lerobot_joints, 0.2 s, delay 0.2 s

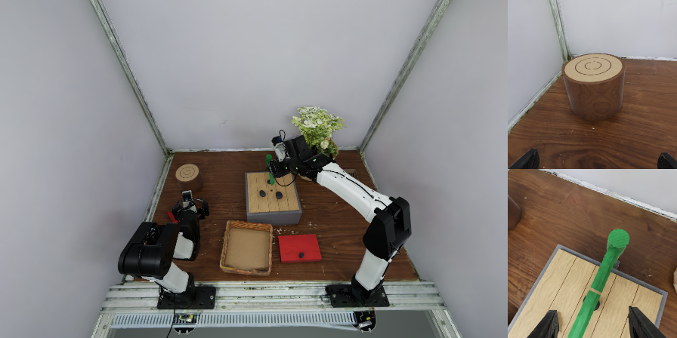R joints 32 104 96 -35 0 5, 432 -27 242, 61 39 -69, 49 -87 -6, 61. L joints -3 90 9 69 -19 1, 349 339 108, 94 26 -21, 24 -97 -9, 94. Camera -121 62 873, 65 0 -76, -1 -100 -1
{"right_j1.pos": 32.3, "right_j2.pos": 104.0, "right_j3.pos": 95.8, "right_j4.pos": -34.5, "right_j5.pos": 0.3, "right_j6.pos": 4.7, "right_grip.pos": 64, "left_j1.pos": -3.1, "left_j2.pos": 90.4, "left_j3.pos": 8.8, "left_j4.pos": 69.2, "left_j5.pos": -18.5, "left_j6.pos": 0.8, "left_grip.pos": 100}

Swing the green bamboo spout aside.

{"right_j1.pos": 33.4, "right_j2.pos": 112.5, "right_j3.pos": 101.6, "right_j4.pos": -41.4, "right_j5.pos": -0.2, "right_j6.pos": 5.5, "right_grip.pos": 63, "left_j1.pos": -3.1, "left_j2.pos": 90.4, "left_j3.pos": 8.8, "left_j4.pos": 69.2, "left_j5.pos": -18.5, "left_j6.pos": 0.8, "left_grip.pos": 100}
